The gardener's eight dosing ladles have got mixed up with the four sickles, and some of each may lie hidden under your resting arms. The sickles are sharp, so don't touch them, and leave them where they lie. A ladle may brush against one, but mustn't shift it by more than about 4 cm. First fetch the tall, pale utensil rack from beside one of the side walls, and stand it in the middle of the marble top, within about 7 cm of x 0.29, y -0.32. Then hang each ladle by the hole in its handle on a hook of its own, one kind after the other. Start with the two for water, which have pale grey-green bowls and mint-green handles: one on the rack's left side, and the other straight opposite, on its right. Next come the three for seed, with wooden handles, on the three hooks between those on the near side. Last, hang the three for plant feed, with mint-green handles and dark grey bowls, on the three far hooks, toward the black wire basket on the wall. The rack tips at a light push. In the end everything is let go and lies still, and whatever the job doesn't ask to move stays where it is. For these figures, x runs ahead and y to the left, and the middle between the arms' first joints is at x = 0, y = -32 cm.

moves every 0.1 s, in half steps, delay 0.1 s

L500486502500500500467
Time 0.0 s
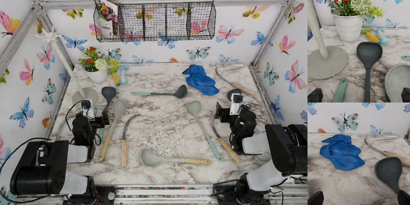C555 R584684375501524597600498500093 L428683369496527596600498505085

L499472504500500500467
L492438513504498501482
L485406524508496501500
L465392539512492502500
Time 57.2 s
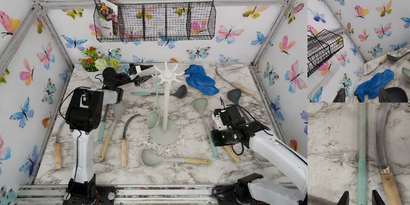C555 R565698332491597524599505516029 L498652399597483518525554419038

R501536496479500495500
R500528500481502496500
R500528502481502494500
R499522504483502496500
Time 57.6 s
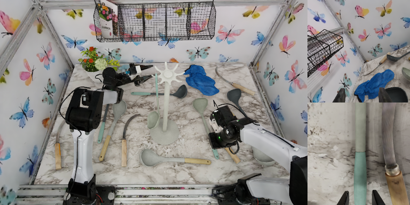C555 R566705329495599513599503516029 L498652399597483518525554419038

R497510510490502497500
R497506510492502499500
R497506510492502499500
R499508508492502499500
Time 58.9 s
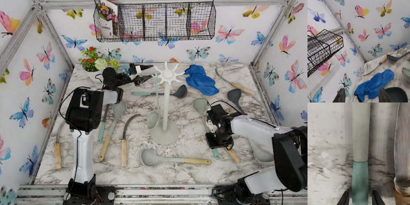C555 R566709330500600503599500516019 L498652399597483518525554419038

R496502503498500502481
R497502505498502502481
R497502505498502502481
R497502505
R497502505
R497502505
R496502503
R496502503
R496502503
R497502505
R496502503
R497492505
R495484505
R493466507497504505490
R489448512497504506490
R478426515494508513490
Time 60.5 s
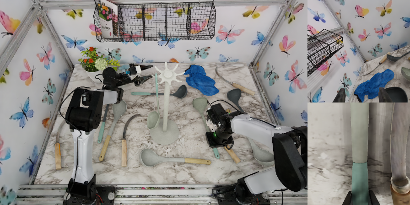C555 R565707332500600503599500516019 L498652399597483518525553419038

R470410514491514519490
R454408518486520530490
R442412520481526537490
R436422521473530542490
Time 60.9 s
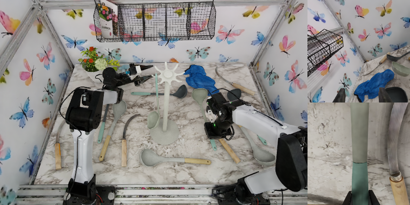C555 R558693339487599502599513508019 L498652399597483518525554419038

R432430519470532544490
R432428519468532547490
R430422520470532546490
R428416522470532548490
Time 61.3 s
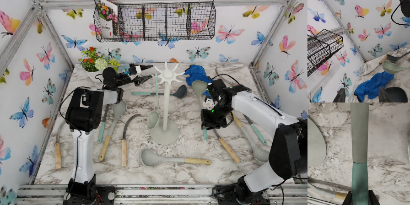C555 R548683345467594496594532491019 L498652399597483518525554419038

R429412524470530548490
R431412526470530550490
R431410529470530550490
R434410533469530551490
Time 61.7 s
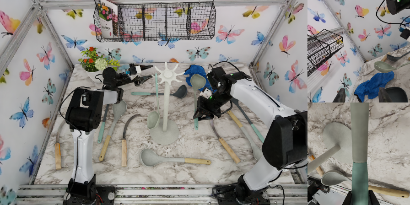C555 R538672352447585493583549474019 L498652399597483518525554419038

R432408537469530551490
R435406539469528551490
R439404539469528553490
R439400543469526553490
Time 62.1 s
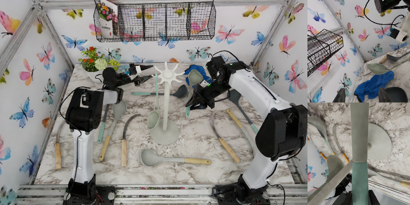C555 R530663358432573493569560459019 L498652399597483518525554419038

R442398546469526553490
R437392555467524555490
R435388559467522555490
R428380564467520555490
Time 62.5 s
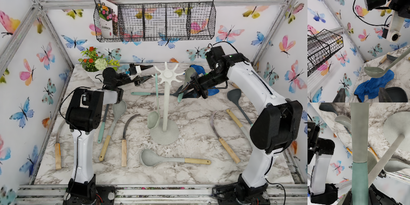C555 R521649369416554495546566440019 L498652399597483518525554419038

R423376569467518553490
R425382561468514549490
R428390550472508544490
R444410536475504538490
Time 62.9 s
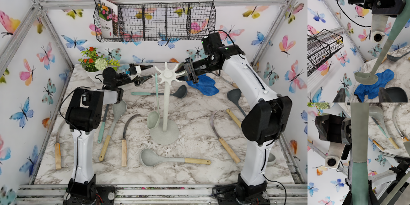C555 R511637378408538498528564429019 L498652399597483518525554419038

R458422530480502533490
R474442518489500524490
R485454508496496517490
R492462501502494514490
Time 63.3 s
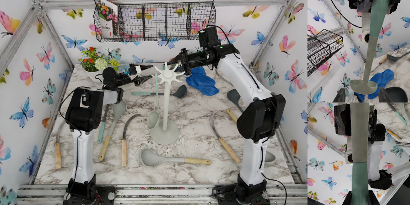C555 R507631383404529499519559422019 L498652399597483518525554419038

R495468497504494512490
R495474495503494510490
R497476494503494510490
R497480494503494508490
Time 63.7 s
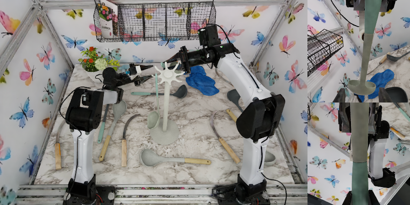C555 R506630383404526498518559422019 L498652399597483518525554419038

R497484496505496505490
R500488498
R500492500
R500494500
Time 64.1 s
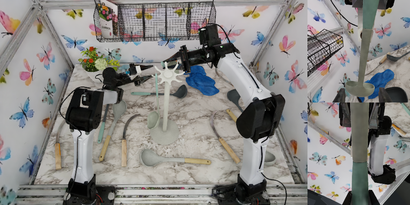C555 R506628382403524496518561423019 L498652399597483518525554419038

R502496500
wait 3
L510496499502502500500
L522494499504504499500
L538488501508508499500
